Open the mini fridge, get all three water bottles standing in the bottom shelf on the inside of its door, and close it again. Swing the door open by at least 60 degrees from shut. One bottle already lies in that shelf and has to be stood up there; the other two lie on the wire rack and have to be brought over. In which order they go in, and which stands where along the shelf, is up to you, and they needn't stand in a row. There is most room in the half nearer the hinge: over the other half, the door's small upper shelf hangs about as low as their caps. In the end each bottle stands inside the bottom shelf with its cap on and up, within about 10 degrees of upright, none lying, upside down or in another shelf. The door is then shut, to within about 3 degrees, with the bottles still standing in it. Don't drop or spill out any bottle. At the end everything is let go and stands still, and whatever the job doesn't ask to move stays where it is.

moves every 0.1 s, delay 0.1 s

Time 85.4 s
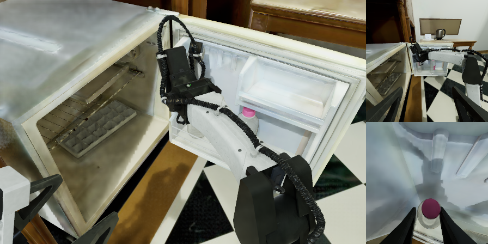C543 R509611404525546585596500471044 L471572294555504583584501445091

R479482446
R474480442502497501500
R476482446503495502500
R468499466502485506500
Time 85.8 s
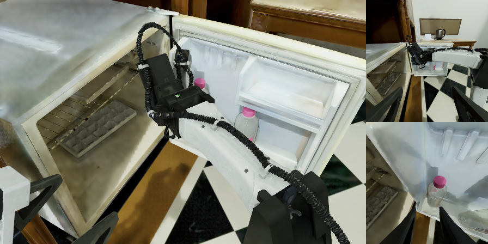C543 R499607388518548586598502479044 L471572294555504583584501445091

R455514482501475508500
R438519490503463511500
R423512491507453514500
R418496482514447516500
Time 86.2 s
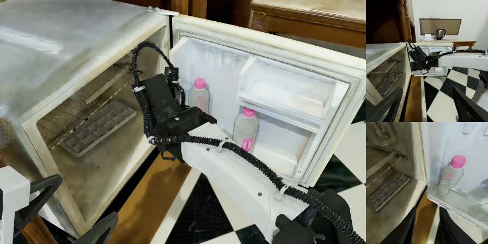C543 R489616379496554584600508500044 L471572294555504583584501445091

R417480474520444518500
R424468463526443518500
R430461455530443518500
R440459446534445518500
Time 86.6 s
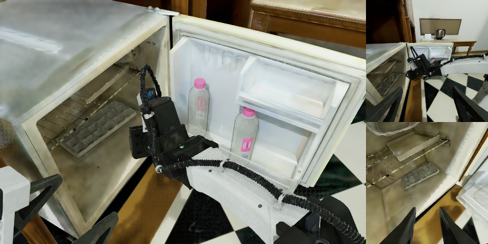C543 R471623370450547573586520547044 L471572294555504583584501445091

R448458440536447518500
R448458451534455516500
R445456463531463514500
R438461485525475510500
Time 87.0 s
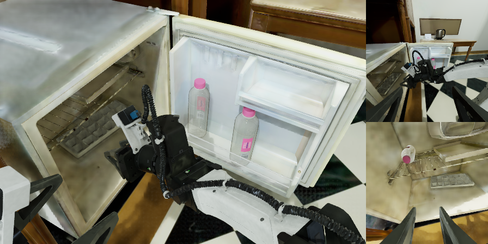C543 R457620355417527549554516583044 L471572294555504583584501445091

R433474502518485506500
R443480510514492504500
R458483510511496504500
R476485509510499504500
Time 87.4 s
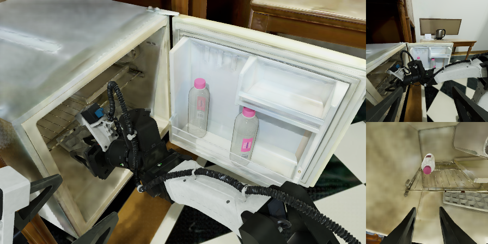C543 R439615353408519535537509592044 L471572294555504583584501445091

R485487508509500503500
R490490507509500503500
R490490507508500503500
R490491507508500503500
R490491507508500503500
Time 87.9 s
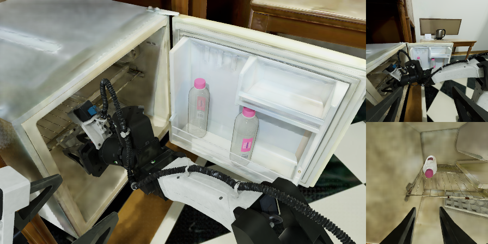C543 R437614354408518535537508593044 L471572294555504583584501445091

R492491506508500503500
R495491504506501503500
R497491503505501502500
R499493502503501502500
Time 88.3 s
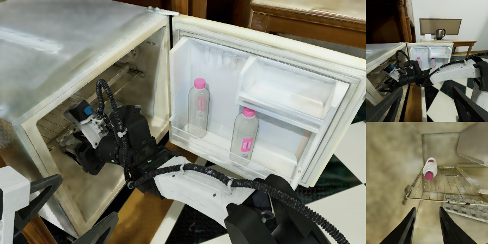C543 R435613355408516535536503593044 L471572294555504583584501445091

R500497502
hold
R500503501
R501504501
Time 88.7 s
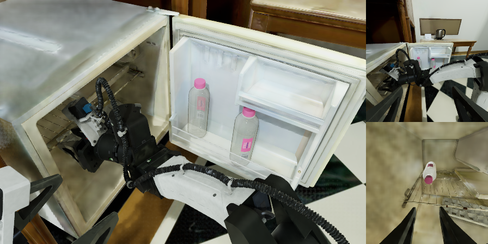C543 R435611356408513536536501593044 L471572294555504583584501445091

R501503500
R501502500
R501502500
R501502500
R501502500
hold
R501502500
R492501503499500499505
R484500506499500498505
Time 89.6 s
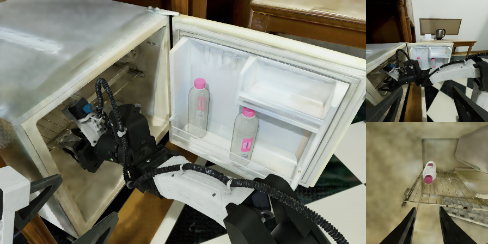C543 R435612356408513536537501593045 L471572294555504583584501445091

R471498513498500498505
R462499514497500497500
R459503514497500496500
R460508512496501495500
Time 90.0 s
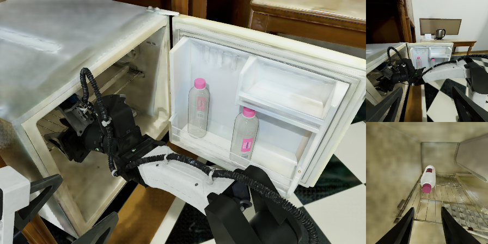C543 R425609361407512536536500593050 L471572294555504583584501445091

R464507511497501496500
R467507510497501496500
R472509509497501497500
R477510507497501497500
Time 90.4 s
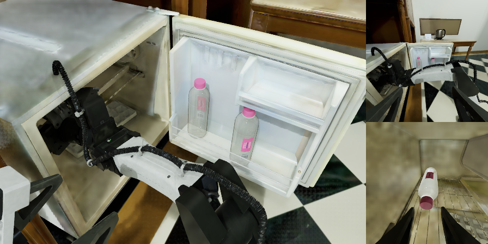C543 R413609366408513536536500593050 L471572294555504583584501445091

R482510505497501497500
R484509503497500497500
R490509501497500497500
R494510499496500497500
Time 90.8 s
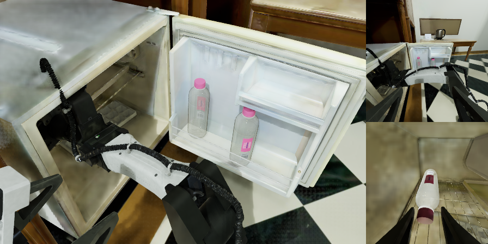C543 R407609368408513536537500593050 L471572294555504583584501445091

R497510498496500497495
R497509498497500497495
R497508498497500498492
R497508498497500498492
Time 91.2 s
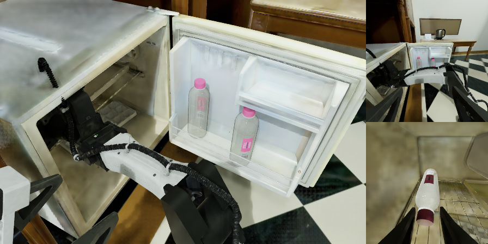C543 R407610369408514536537500593044 L471572294555504583584501445091

R497508498497500498492
R498506499498500499492
R500502500499500499492
R501500500499500500492
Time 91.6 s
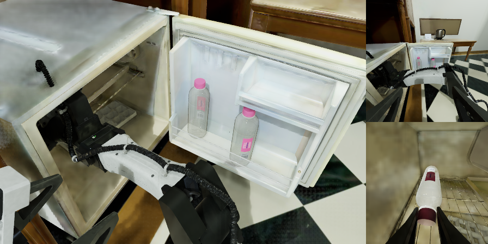C543 R406612368408516536537501593034 L471572294555504583584501445091

R500500500499500500492
R500500499500499500492
R500500499500499500495
R500500499500499500495
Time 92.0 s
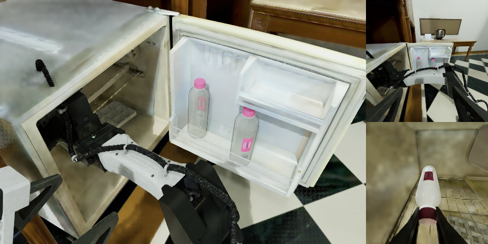C543 R406612368409517537538502593030 L471572294555504583584501445091

R500500499500499500506
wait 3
R507498497
R514497495500500501500
R526496491501500502500
R536495485501499503500
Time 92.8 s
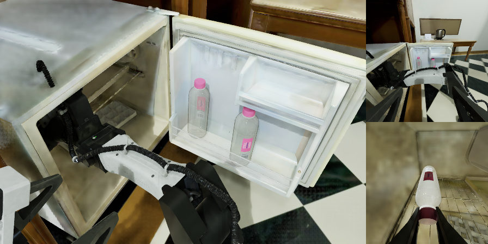C543 R407612368408516537538501593030 L471572294555504583584501445091

R544494484501499505500
R546492485502499508500
R546489486504499512500
R545486487506499516500
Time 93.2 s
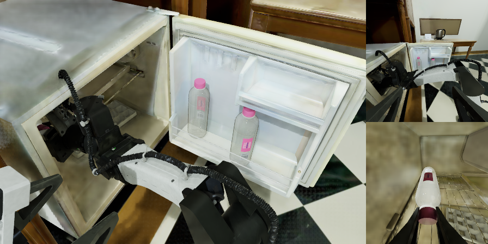C543 R418612362408512537537502593030 L471572294555504583584501445091

R543479487507500518500
R542473487507500519500
R542466487508500519500
R543461486509500520500
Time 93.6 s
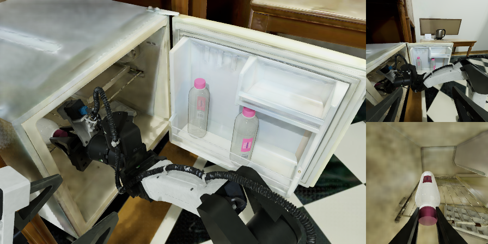C543 R429611358407499537537504593030 L471572294555504583584501445091

R544454484510500522500
R545448483512500523500
R544439482513500524500
R543429481515500524500
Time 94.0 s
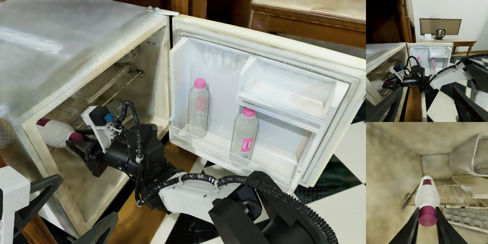C543 R439611356408489538537508593030 L471572294555504583584501445091

R543420479516500525500
R543410477519500526500
R540408477520500526500
R537409476521501525500
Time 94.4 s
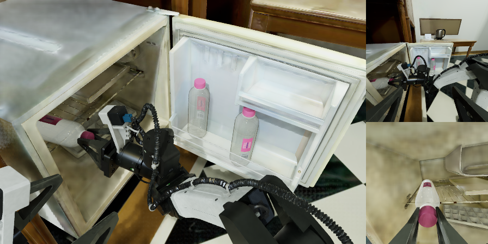C543 R445607355409483539537513592030 L471572294555504583584501445091

R531419476520501522500
R527430477519501519500
R524439479517501517500
R523445481516501515500
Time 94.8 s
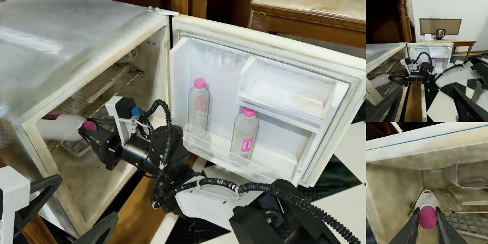C543 R448599354411474538536511593030 L471572294555504583584501445091

R522447481516501514500
R522448482515501514500
R521450483515501513500
R518454485514501512500
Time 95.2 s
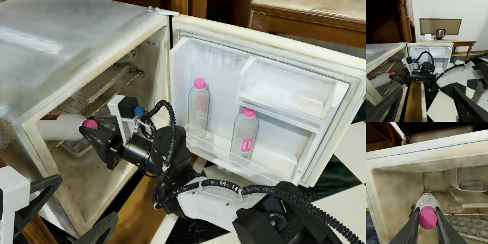C543 R450596352412471537536510593030 L471572294555504583584501445091

R513463488512501510500
R509475492509500508500
R504487496506500505500
R502494499503501503500
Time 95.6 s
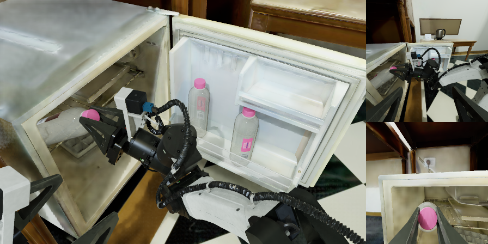C543 R453586349415460533535503594030 L471572294555504583584501445091

R500498501
R499502503
R498504504
R498506504
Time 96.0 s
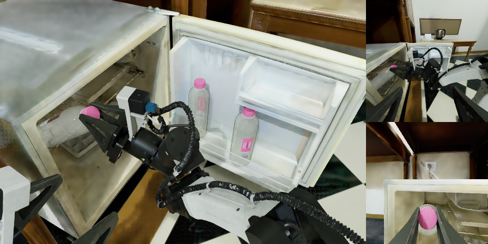C543 R454584348416457532535501594030 L471572294555504583584501445091

R497506504
R498506504
R498506504
R498506504
R498506504
R505503501497500496490
R512500498496500493490
R524496495494502489490
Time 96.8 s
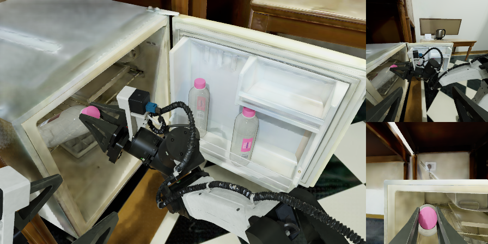C543 R454583348416457532535501594030 L471572294555504583584501445091

R535494490493502485490
R544498496489512483490
R548501503488522483490
R553503511487533484490
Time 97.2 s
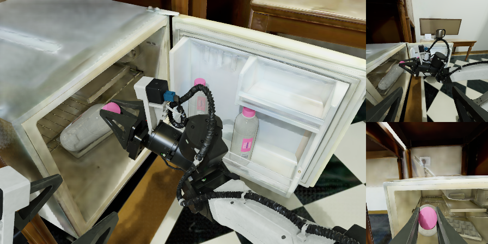C543 R465582348415471544544507590029 L471572294555504583584501445091

R559504521486542484490
R565506529485548484490
R568503532485551484490
R570492532488552485490
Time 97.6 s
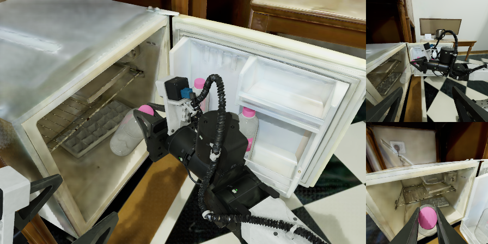C543 R482588354436497577576512564029 L471572294555504583584501445091

R572481529491551487490
R566474532493549491490
R559478538493548494490
R550488545492546497490
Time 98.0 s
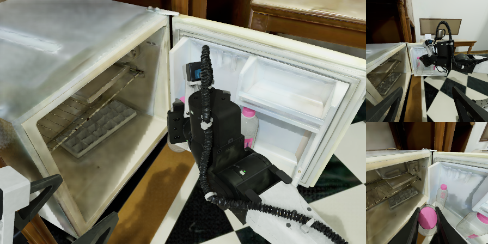C543 R502588365483518597599503516029 L471572294555504583584501445091

R546496547492544500490
R542497544493541502490
R541494539495538503490
R533490525498530503490
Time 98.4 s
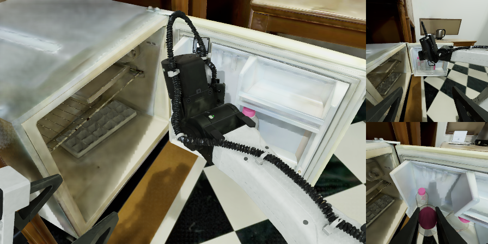C543 R513591382525529593597497475029 L471572294555504583584501445091

R527490514500523503490
R520491502500514501490
R515492497500509501490
R511492496501506500490
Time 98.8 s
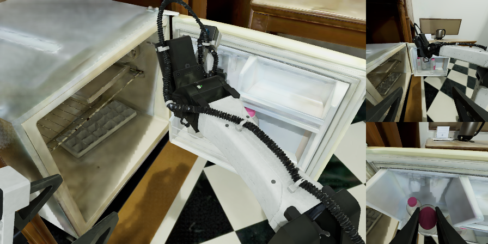C543 R518590388541531586590498457029 L471572294555504583584501445091

R509491497502505500490
R508490498502505500490
R508490498502504500490
R507491498502504500490
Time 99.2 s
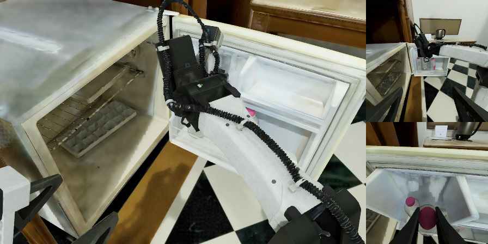C543 R519590388543532585589498455029 L471572294555504583584501445091

R505495499
R503498499
hold
hold
